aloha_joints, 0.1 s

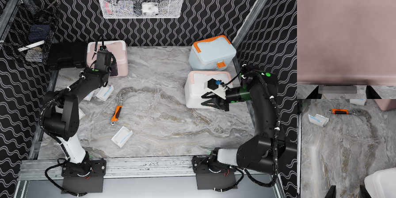R joints -15 78 74 -89 -50 -94, 231 -234 238, 16 75 -64, 98 -21 -1, 31. L joints -15 106 73 -11 -14 -13, 495 209 129, 74 4 -68, 6 -100 0, 61. Camera -99 17 897, 46 -2 -89, -3 -100 1
[-0.264, 1.843, 1.279, -0.196, -0.236, -0.232, 0.64, -0.263, 1.361, 1.289, -1.557, -0.868, -1.647, 0.32]

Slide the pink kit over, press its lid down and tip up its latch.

[-0.254, 1.845, 1.277, -0.190, -0.232, -0.223, 0.62, -0.263, 1.361, 1.289, -1.557, -0.868, -1.647, 0.31]
